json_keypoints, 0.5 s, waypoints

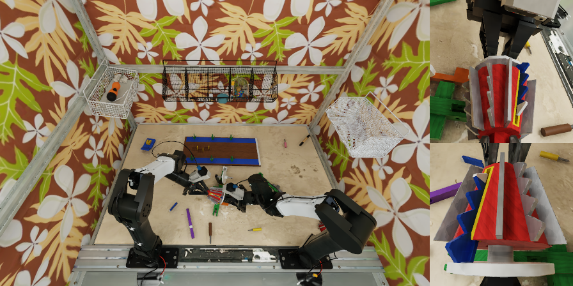R 219 10 70, 16 85 -50, 98 -18 0, 13. L 239 99 108, -26 -83 -49, -95 14 26, 16. Camera -109 64 874, 63 0 -78, 0 -100 1
{"right": {"points": [200.2, -91.9, 130.8, 202.6, 13.1, 70.4, 235.3, 7.0, 70.2]}, "left": {"points": [269.7, 198.8, 166.3, 221.4, 101.1, 112.8, 255.6, 96.0, 103.3]}}

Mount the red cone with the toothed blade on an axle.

{"right": {"points": [200.2, -91.9, 130.8, 209.1, 11.8, 70.4, 228.8, 8.1, 70.2]}, "left": {"points": [268.1, 178.7, 159.2, 226.5, 79.9, 104.3, 245.6, 76.7, 99.3]}}
